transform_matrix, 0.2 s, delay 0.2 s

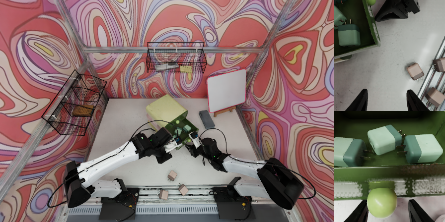R 271 -96 78, 67 53 -52, 61 -79 -1, 50. L 166 50 178, 23 -38 -90, -91 -40 -7, 51. Camera -129 53 883, 64 0 -77, -1 -100 0
right matrix: 0.417 0.612 0.672 0.271 0.312 -0.791 0.526 -0.096 0.854 -0.010 -0.521 0.078; gripper: 0.050
left matrix: 0.334 -0.914 0.230 0.166 -0.835 -0.400 -0.377 0.050 0.437 -0.066 -0.897 0.178; gripper: 0.051

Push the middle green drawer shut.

right matrix: 0.276 0.643 0.714 0.328 0.228 -0.766 0.601 -0.046 0.934 -0.003 -0.358 0.111
left matrix: 0.168 -0.981 0.101 0.121 -0.917 -0.193 -0.349 0.059 0.362 -0.034 -0.932 0.148; gripper: 0.050
